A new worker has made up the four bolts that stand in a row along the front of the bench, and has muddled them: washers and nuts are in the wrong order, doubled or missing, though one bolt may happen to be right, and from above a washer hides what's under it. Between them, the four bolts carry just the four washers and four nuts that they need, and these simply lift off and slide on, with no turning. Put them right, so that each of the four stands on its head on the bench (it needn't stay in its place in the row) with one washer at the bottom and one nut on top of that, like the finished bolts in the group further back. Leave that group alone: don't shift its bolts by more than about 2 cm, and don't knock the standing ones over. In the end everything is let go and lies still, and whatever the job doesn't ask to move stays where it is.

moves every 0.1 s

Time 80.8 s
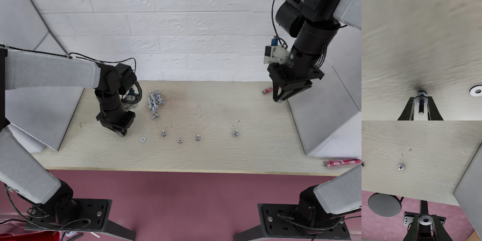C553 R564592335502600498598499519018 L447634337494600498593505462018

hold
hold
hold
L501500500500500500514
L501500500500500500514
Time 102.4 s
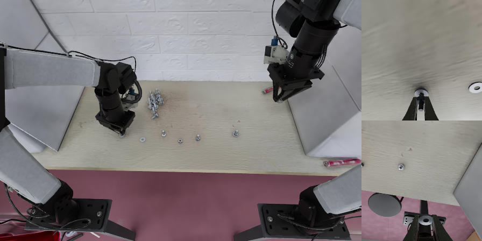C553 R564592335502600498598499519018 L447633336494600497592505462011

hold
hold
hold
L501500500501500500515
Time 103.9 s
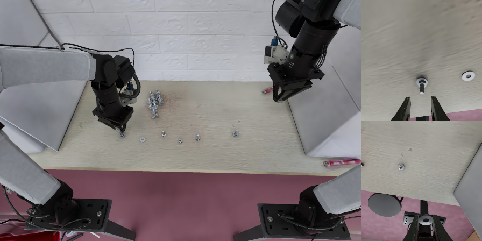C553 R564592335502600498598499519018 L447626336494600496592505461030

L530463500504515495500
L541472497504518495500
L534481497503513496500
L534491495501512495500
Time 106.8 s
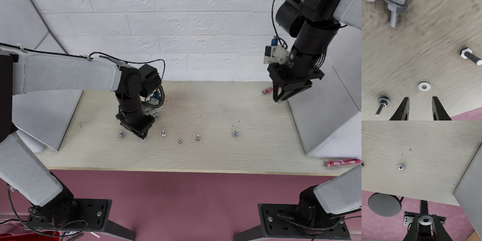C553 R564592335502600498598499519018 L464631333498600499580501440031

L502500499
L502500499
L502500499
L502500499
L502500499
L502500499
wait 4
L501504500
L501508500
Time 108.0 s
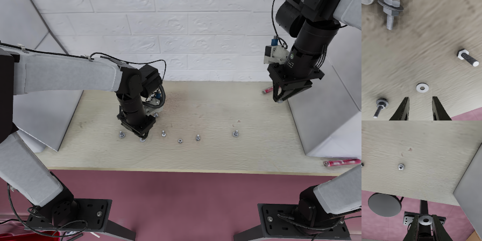C553 R564592335502600498598499519018 L465631333499600499579500439031

L500510499
L498511497
L499509497499501501500
L499509497
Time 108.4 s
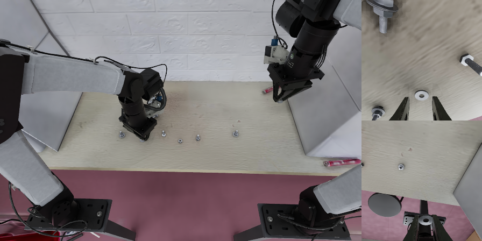C553 R564592335502600498598499519018 L465634333499600499579500439031

L499509498
L498507498
L498504498
L498502498
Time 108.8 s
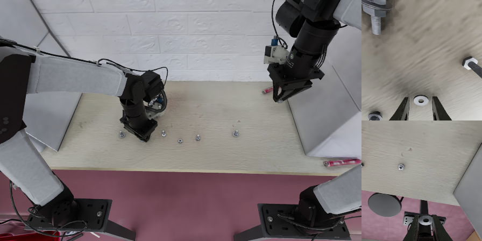C553 R564592335502600498598499519018 L465636333499600499579500438031

L498502498
L498502498
L498502498
L498501498
L498501498
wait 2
L499500499500500500482
L499500500500500500482
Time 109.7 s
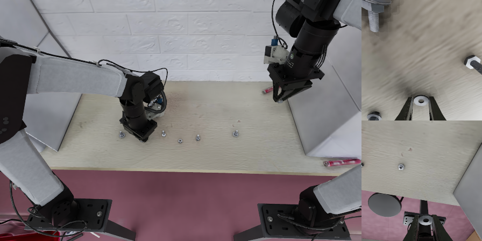C553 R564592335502600498598499519018 L465636332499600499579500438020

L500500500500500500491
L499500500500500500495
L499500500500500500495
L499500500500500500495
L499500500500500500505
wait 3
L503491504502500499500
L506482508504499497500
L506478509504499497500
L506474510505499497500
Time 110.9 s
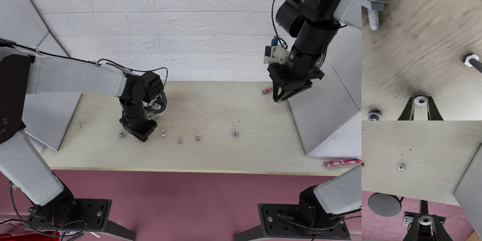C553 R564592335502600498598499519018 L465635332498600498579500438018

L509457510506502497500
L511443509506504498500
L524437514507506498500
L533440517508507498500
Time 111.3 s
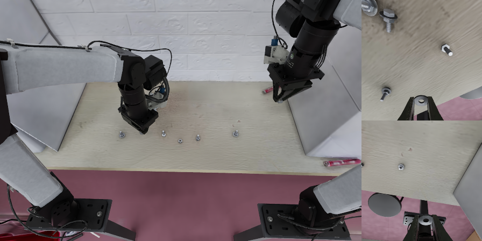C553 R564592335502600498598499519018 L467623332498600497576500435018

L540461518507507499500
L540483517505505500500
L533498513503503503500
L519504510503500502500
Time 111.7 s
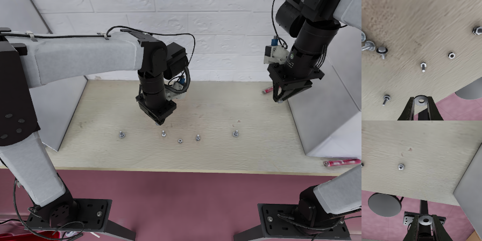C553 R564592335502600498598499519018 L482616335499600500569501428018

L510506510504498501500
L504508510504497501500
L501511508503497501500
L499512505502497502500
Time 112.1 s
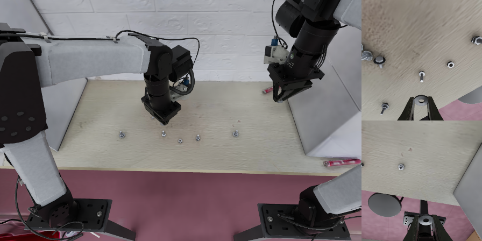C553 R564592335502600498598499519018 L484619337500600503569502427018

L497512503501497503500
L497511503501497503500
L497510503501497502500
L497510502502497502500
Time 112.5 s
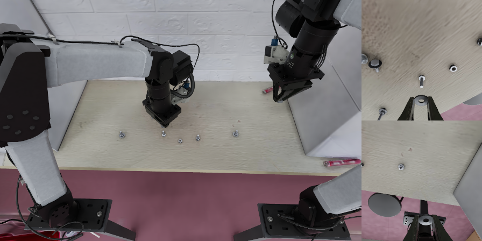C553 R564592335502600498598499519018 L484623337500600503569502427018

L497510502501497502500
L496509502501497503500
L497506503501497503500
L497503503501497502500
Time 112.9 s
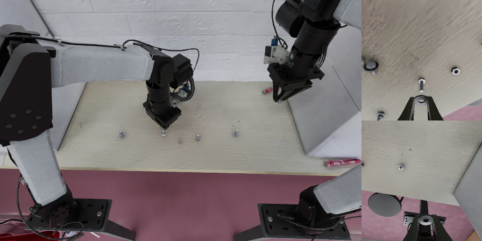C553 R564592335502600498598499519018 L484625337500600502569502427018

L497501503502497502500
L497501503502497502500
L497501503502497502500
L498500503502497502500
L498500503502497502500
L498500503502497502500
L498500503502498502500
L498500503502498502500
L498500503
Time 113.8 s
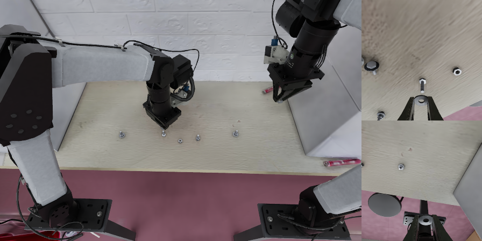C553 R564592335502600498598499519018 L484625337499600503569503428018

L498500502
L498500502
L498500502
L499500502
L499500502
L499500502
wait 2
L499503500
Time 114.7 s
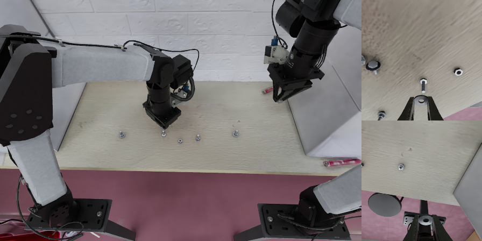C553 R564592335502600498598499519018 L484625338498600503570504428018

L499506499499499502500
L499509498
L499510497498500502500
L499509497498500502500
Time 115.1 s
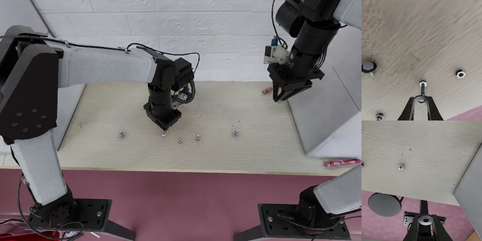C553 R564592335502600498598499519018 L484628337497600502570504428018

L499506497
L499504498
L500502499
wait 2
L499504499499500501500
L499507499499500502500
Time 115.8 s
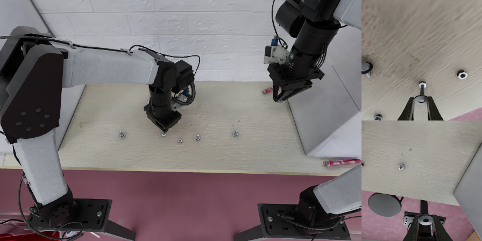C553 R564592335502600498598499519018 L483629337495600501569504428018

L499507499
L499504499
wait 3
L499504500499499501500
L498506499498499502500
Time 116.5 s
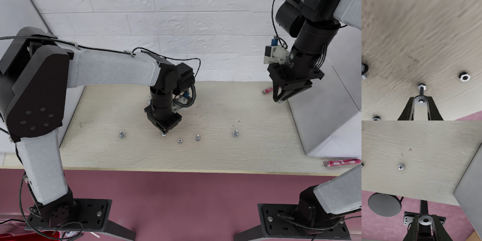C553 R564592335502600498598499519018 L483630336494600500569504428018

L498506499
L500506500500500500500
L501506501
L500507501
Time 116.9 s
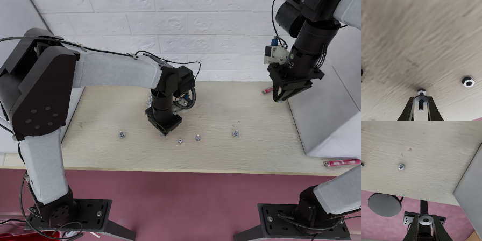C553 R564592335502600498598499519018 L483633336494600499569504428018

L500504500
L499503500
hold
hold
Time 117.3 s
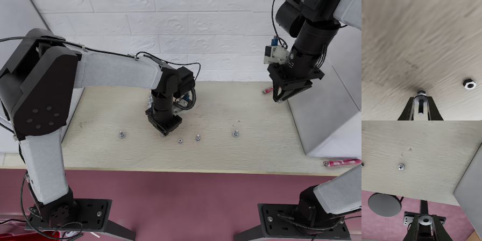C553 R564592335502600498598499519018 L483634336494600499569504428018

L499501500500500500514
L499501500500500500514
L500501500500500500508
hold
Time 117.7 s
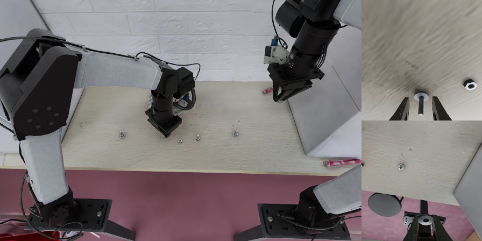C553 R564592335502600498598499519018 L483634336494600499569504428031

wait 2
L503488504502500498500
L506476507504500496500
L507468507504500496500
L508460508504500496500
L514449507505503495494
L520443505504506494494
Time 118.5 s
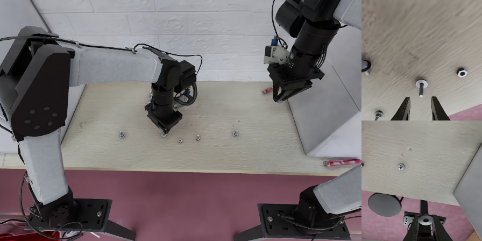C553 R564592335502600498598499519018 L484627336492600498569504428028

L532447502504509493500
L540456499504510493500
L533470498502508494500
L533486495500508497500
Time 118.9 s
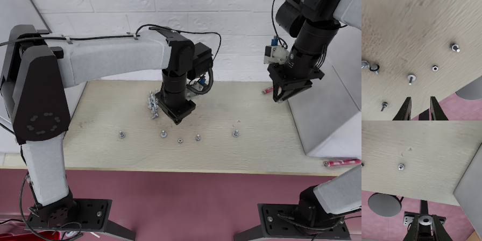C553 R564592334502600498598499519018 L494615336496600502563504422026

L535494493498508498500
L533494494498507498500
L535498493498507497500
L536501493498507496500
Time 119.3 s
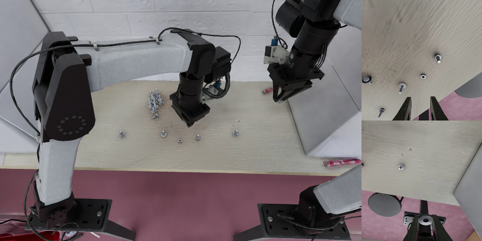C553 R564592334502600498598499519018 L504616334496600501557504418026

L533503492498507496500
L522506494498505497500
L513508499498503497500
L509509502499501497500
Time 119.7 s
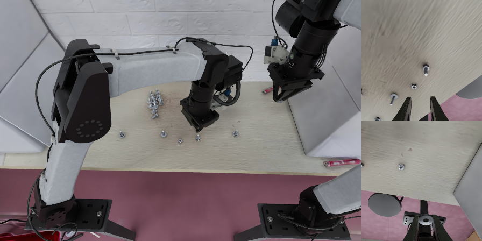C553 R564592334502600498598499519018 L510620332496600501553503415026

L508511502499501497500
L505511500498501498500
L502512498497501499500
L501511498497501500500
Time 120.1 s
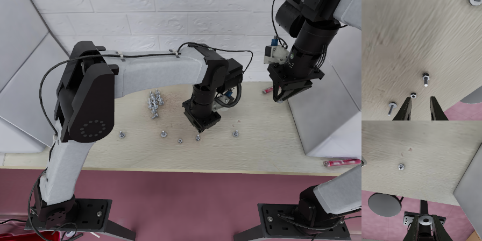C553 R564592334502600498598499519018 L512624333497600502553503416026

L501510498497501500500
L502510498497501499500
L502510498497501499500
L501509498497501499500
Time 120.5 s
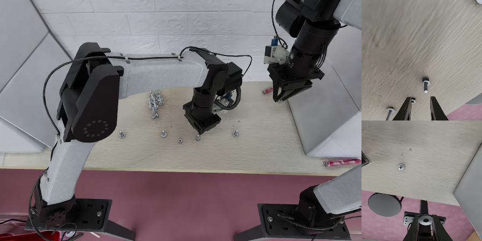C553 R564592334502600498598499519018 L512626333497600502553503416026

L501506497497501499500
L500504497
L501502498
L501501498
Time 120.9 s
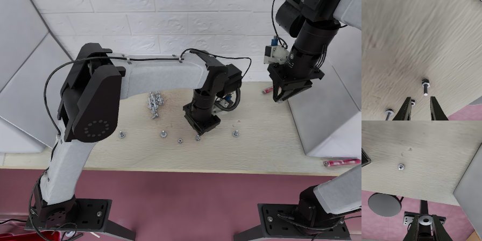C553 R564592334502600498598499519018 L512627333497600501553503416026

L501501498
L501501498
L501501498
L501501498
L501501498
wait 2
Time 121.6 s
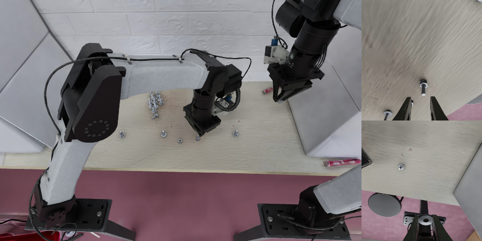C553 R564592334502600498598499519018 L512628332498600500553501415026

hold
hold
hold
hold
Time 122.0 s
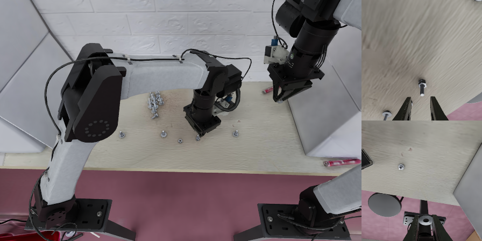C553 R564592334502600498598499519018 L513628332498600499553500415026

L500505500501495500500
L500510500501490500500
L499509499500490501500
L499508500500488501500
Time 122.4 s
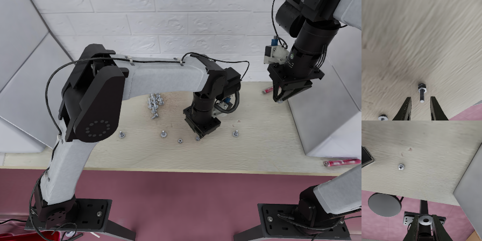C553 R564592334502600498598499519018 L513630332499600499556500417026

L500508500500488501500
L500509500500487500500
L499508500500488501500
L499508499500488501500
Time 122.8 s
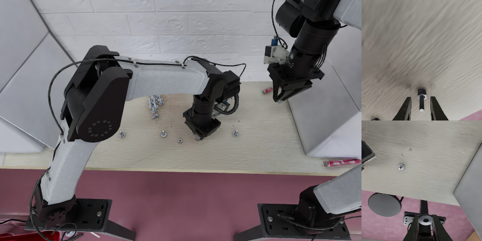C553 R564592334502600498598499519018 L513633332498600499563500423026

L499508500501488500500
L499506500501491500500
L498503500500493501500
L500499500501495500500
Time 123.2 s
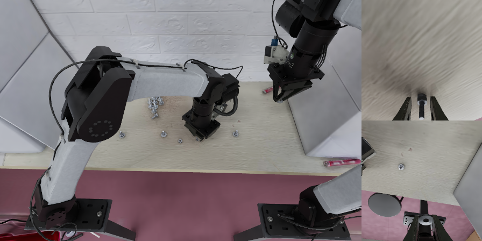C553 R564592334502600498598499519018 L512635332498600499569500427026

L500499501501496500500
L500499501501497500500
L500499501501497500482
L500499501501497500482
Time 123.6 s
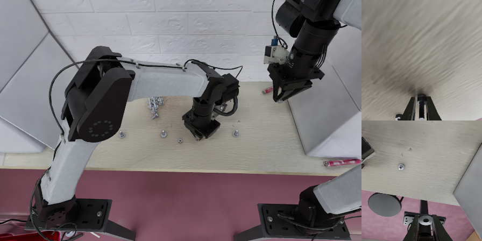C553 R564592334502600498598499519018 L512635332498600499569500428013

L500499501501497500492
hold
hold
hold
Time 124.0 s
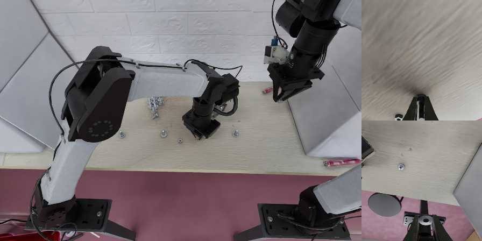C553 R564592334502600498598499519018 L512635332498600499570500429011

L499499501501498500506
hold
hold
hold
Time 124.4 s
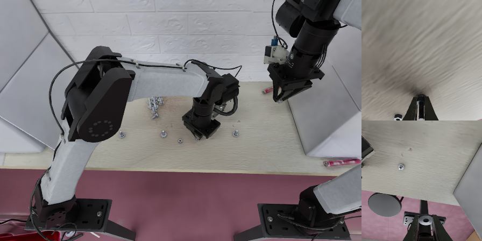C553 R564592334502600498598499519018 L513635332498600499571500430011

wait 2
L500493500
L500487500501501498500
L501483501
L501479501502501497500
L502470501503501496500
L502462502504501494500
L500445505505501494500
L496432507506501494500
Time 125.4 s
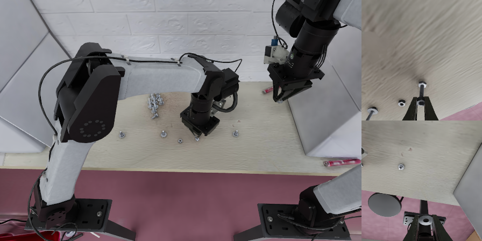C553 R564592334502600498598499519018 L511630331498600499571500430011

L488437510506501495500
L478446514507501495500
L474459514505501497500
L465473511504502500500
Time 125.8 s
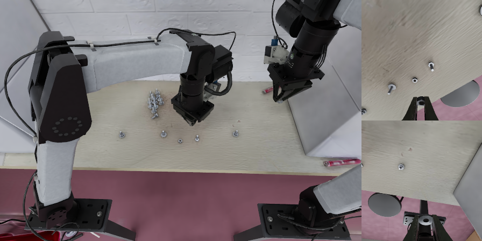C553 R564592334502600498598499519018 L505615333502600502573500432011

L459484508503503502500
L460488507503504502500
L460491508503504501500
L462495509504504500500
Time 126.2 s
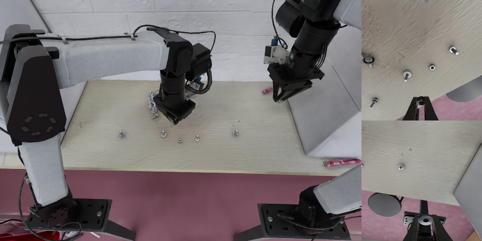C553 R564592334502600498598499519018 L492615334498600501573502432011

L462498508504504501500
L475495507504504500500
L489498506503504500500
L498502507504504499500
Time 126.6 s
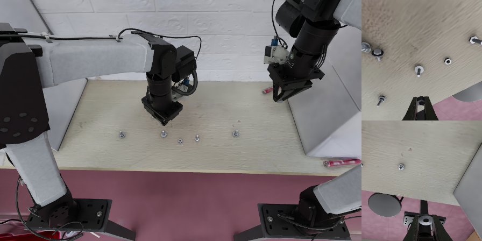C553 R564592334502600498598499519018 L485618335497600501573503431011

L499507506503503499500
L498509505502503500500
L498507504502503500500
L498506504
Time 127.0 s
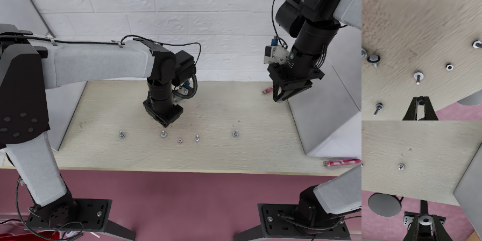C553 R564592334502600498598499519018 L485621336499600503572503431011

L497506504
L498506504
L497507504
L497509503
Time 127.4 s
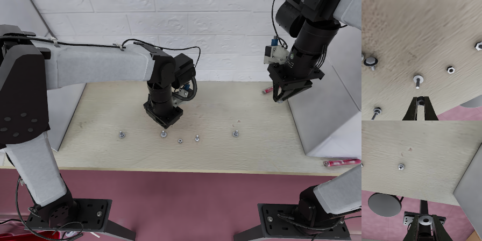C553 R564592334502600498598499519018 L485623336500600504572503431011

L497508503
L497505503
L497502504
L498501504
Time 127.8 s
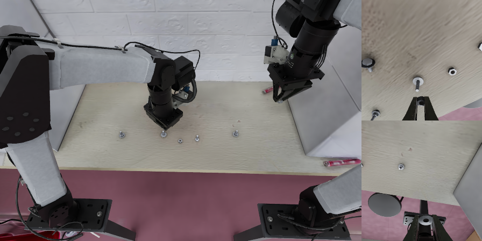C553 R564592334502600498598499519018 L485625336499600503572503431011

L498501504
L497501504
L497501504
L497501504
L497501504
L498501504
L498500504
L499500503
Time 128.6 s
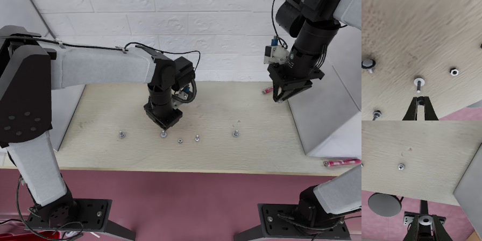C553 R564592334502600498598499519018 L485625336499600503571503430011

L499499503
L499499502
L499499502
L499499502
L499499502
L499499502
L500499502
L500499502
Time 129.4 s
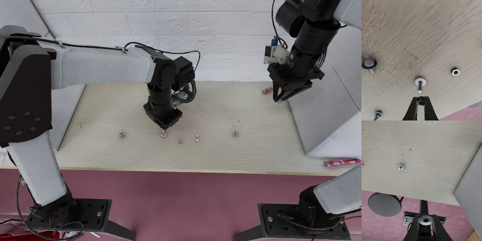C553 R564592334502600498598499519018 L484625337498600504570504429011

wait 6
L500502500499500501500
L499504500
L499506500499499502500
L498506500499499502500
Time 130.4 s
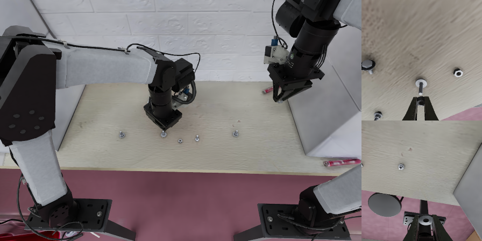C553 R564592334502600498598499519018 L484627336496600503570504429011

L498507499
L499504499
L499503499
L498502499
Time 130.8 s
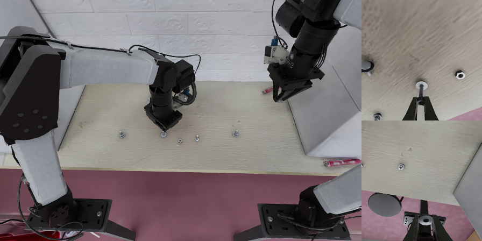C553 R564592334502600498598499519018 L484628337496600503570505429011

L498502498
L498502498
L498502498
L498502498
L498502498
L498502498
L499502499
hold
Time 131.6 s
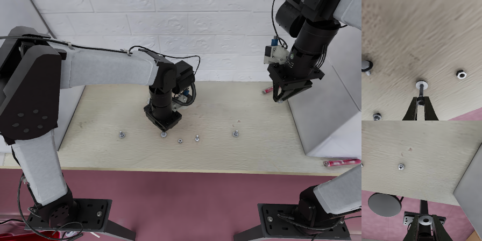C553 R564592334502600498598499519018 L483629336495600502570505429011

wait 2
L499503499498499501500
L499506499497499502500
L499506499
hold
L502497500
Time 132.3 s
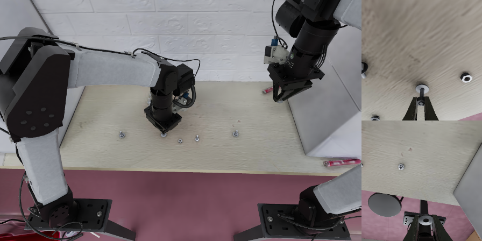C553 R564592334502600498598499519018 L483631336493600500571505429011

L502497500
L502497500
L502497500
L501497500
L501497500
L502497500
L502497500
L502497500
L502497500
L502497500
L502497500
L503497500
L503497501
L503497501
L503497501
L503497501
L503497501
L503497501
L502498501
hold
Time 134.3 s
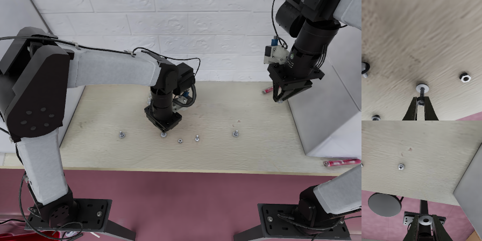C553 R564592334502600498598499519018 L483630337494600500571505430011

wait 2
L500502499
L500504499499500501500
L500507499499500500500
L501510500500501499500
L500508499
L498507497
